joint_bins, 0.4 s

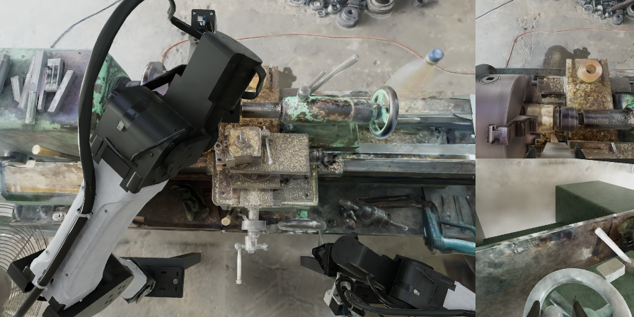R joints 63 44 23 -43 -2 -113, 80 -141 980, 16 42 -89, 2 90 43, 21. L joints -40 103 132 -82 -27 -30, 354 111 1301, 72 0 -69, -1 -100 -1, 24. Camera 102 52 1722, 28 2 -96, 2 -100 -2

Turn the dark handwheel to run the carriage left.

127 130 128 127 129 128 56 128 128 128 128 128 128 0
